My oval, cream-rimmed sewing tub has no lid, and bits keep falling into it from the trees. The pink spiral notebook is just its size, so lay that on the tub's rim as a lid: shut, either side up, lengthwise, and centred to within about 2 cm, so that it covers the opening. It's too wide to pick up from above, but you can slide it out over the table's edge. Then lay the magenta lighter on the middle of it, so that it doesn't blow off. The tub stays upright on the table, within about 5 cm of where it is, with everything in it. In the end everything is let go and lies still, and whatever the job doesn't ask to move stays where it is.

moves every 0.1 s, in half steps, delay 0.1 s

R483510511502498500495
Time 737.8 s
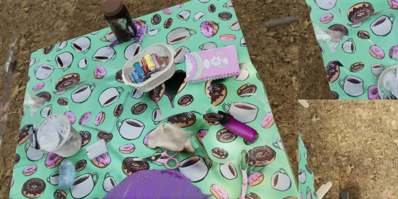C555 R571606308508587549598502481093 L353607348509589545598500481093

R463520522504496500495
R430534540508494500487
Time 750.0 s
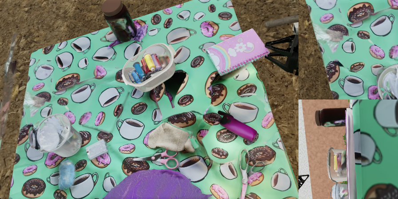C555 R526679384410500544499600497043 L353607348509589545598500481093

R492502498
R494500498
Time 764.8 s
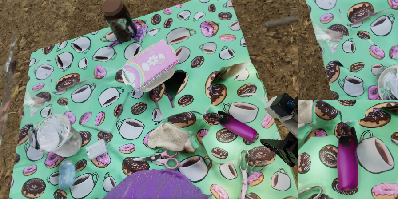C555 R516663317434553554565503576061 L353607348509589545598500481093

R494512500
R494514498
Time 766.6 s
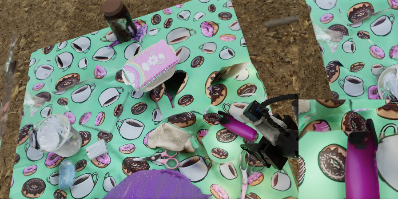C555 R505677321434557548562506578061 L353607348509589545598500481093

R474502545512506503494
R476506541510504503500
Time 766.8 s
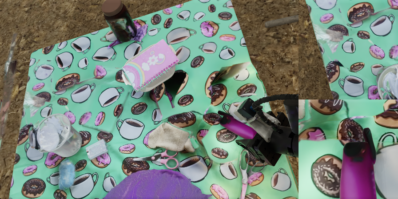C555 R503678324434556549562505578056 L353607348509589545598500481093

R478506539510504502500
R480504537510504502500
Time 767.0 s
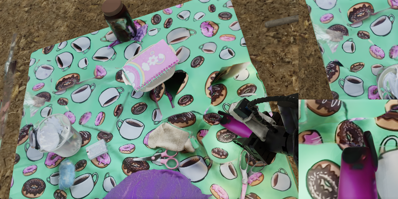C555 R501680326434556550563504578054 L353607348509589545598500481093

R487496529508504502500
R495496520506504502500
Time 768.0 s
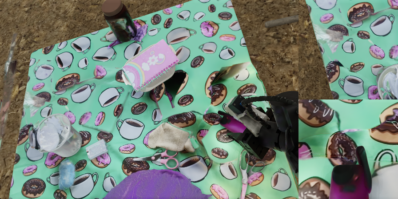C555 R499681330435554553564502577054 L353607348509589545598500481093

hold
hold
R500498500500500500465
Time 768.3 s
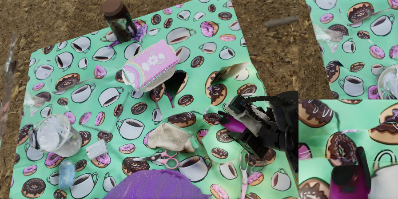C555 R499681330435554553564502577054 L353607348509589545598500481093

R500500500500500500465
R500498500500500500483
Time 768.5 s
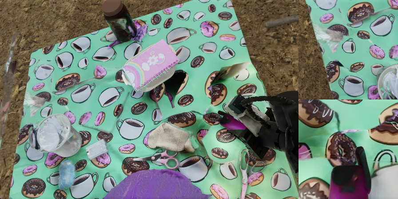C555 R499681330435554553564502577034 L353607348509589545598500481093

R500498500500500500490
R500500500500500500490
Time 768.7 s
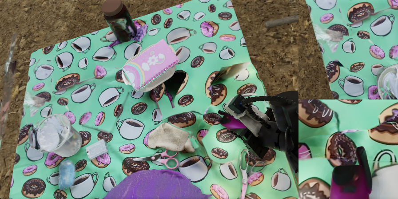C555 R499681330435554553564502577030 L353607348509589545598500481093

R500500500500500500490
R498476502
R494454506
R485416515
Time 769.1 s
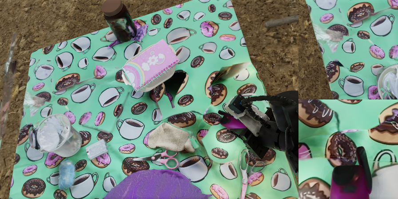C555 R499680330435554553564502577030 L353607348509589545598500481093

R475384523
R446386545498494500490
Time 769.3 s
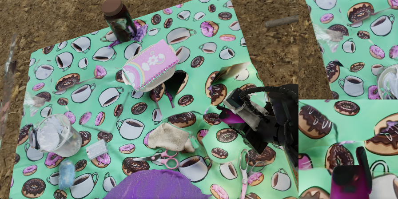C555 R498673333435553554564501577030 L353607348509589545598500481093

R425408562492492496490
R406446575486490493490
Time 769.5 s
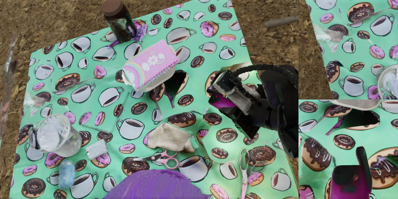C555 R493660339433549555563499578030 L353607348509589545598500481093

R400478579482490491490
R400508581479490489490
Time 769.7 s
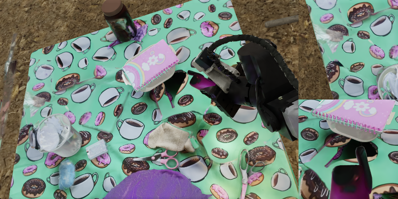C555 R484652347431549554560498580030 L353607348509589545598500481093

R400512583481492489490
R400516585486496491490
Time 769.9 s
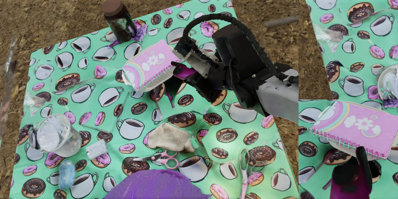C555 R475651356430551550558499582030 L353607348509589545598500481093

R398520585488498493490
R411530572488498495490
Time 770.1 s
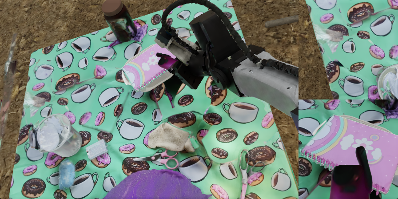C555 R466650365430552548556499583030 L353607348509589545598500481093

R425540564488500495490
R442548549488502493490
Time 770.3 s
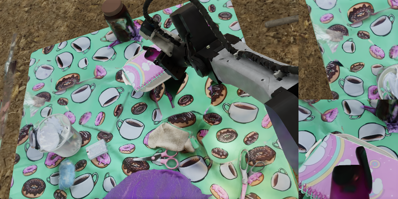C555 R457651372430553547556500583030 L353607348509589545598500481093

R450550541490502495490
R461552526492502494490
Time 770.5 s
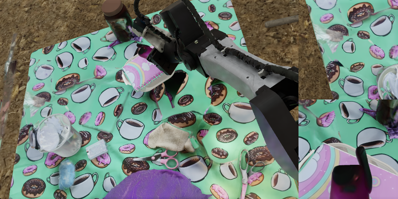C555 R452654377430554547556500583030 L353607348509589545598500481093

R471552517492500494490
R480548509494500496490
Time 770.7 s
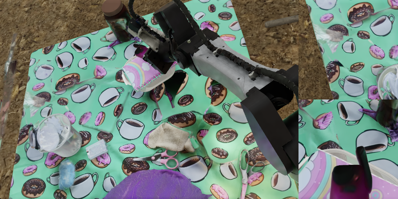C555 R449657380431555547556501583030 L353607348509589545598500481093

R486542507
R492530500
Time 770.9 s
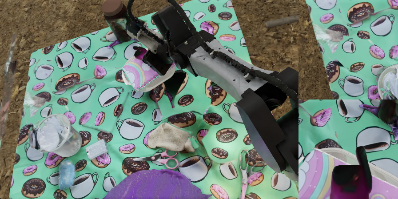C555 R448661381431556546556501583030 L353607348509589545598500481093

R492516500
R490506500
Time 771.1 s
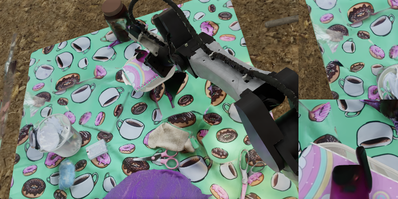C555 R448663381432557545557502582030 L353607348509589545598500481093

R490504500
R490504500
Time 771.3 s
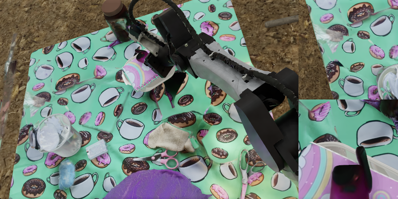C555 R448663381432557545557502582030 L353607348509589545598500481093

R490504500
R492506498
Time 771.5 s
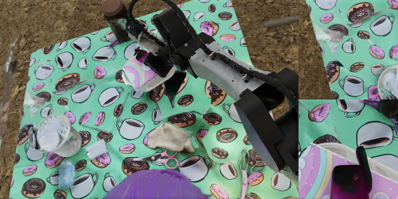C555 R448663381432557546557502582030 L353607348509589545598500481093

R496504498
hold
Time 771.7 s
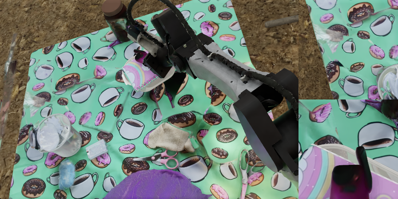C555 R447663381431557545556502583030 L353607348509589545598500481093

hold
hold
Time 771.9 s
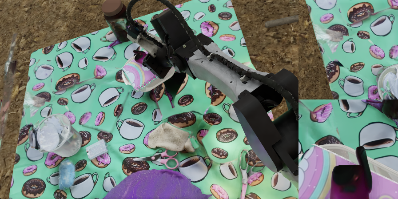C555 R447663381431557545556502583030 L353607348509589545598500481093

R502502502500500500525
R502502502500500500525
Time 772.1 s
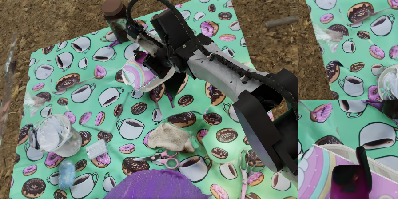C555 R447663381431557545556502583034 L353607348509589545598500481093

R502502502500500500517
R502504500
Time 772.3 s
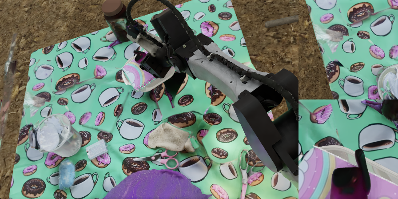C555 R447663381431556546556502583054 L353607348509589545598500481093

R502506500
R502504500
R502480500500500502500
R502454500502500506500
R519416487502500506500
R537378476504500508500
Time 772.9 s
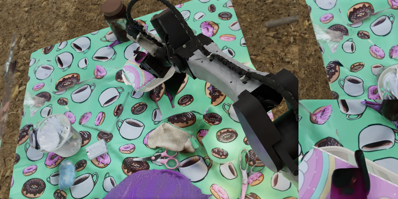C555 R447663381431556546556502583054 L353607348509589545598500481093

R564362453502500502500
R585354442502498500500
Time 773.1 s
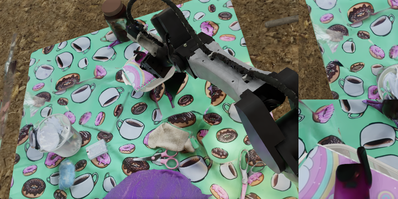C555 R449659379431557545556503583054 L353607348509589545598500481093

R587376446500498498500
R580412448498498496500
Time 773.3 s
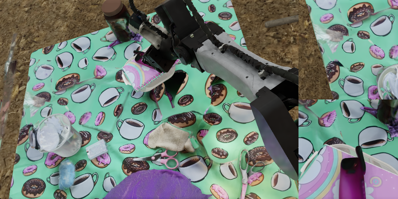C555 R455648375431556546557502582054 L353607348509589545598500481093

R550458459496496494500
R526488467494494494500
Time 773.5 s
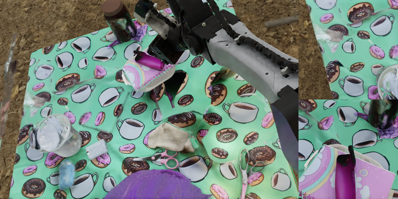C555 R461641373432556548558501581054 L353607348509589545598500481093

R511492475496494496500
R509488480498494498500
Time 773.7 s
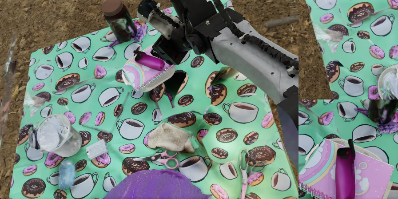C555 R462641372433557547558502582055 L353607348509589545598500481093

R507486482
R507486482
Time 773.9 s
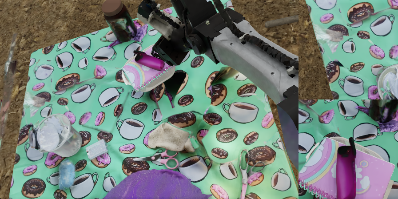C555 R462641372433558546557502582055 L353607348509589545598500481093

R505482484
R505476490
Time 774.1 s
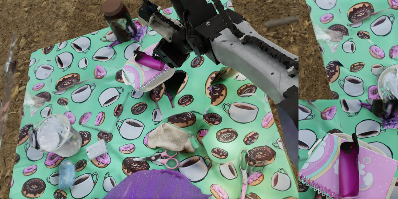C555 R462642370433559544556503583055 L353607348509589545598500481093

R504476496
R502486500
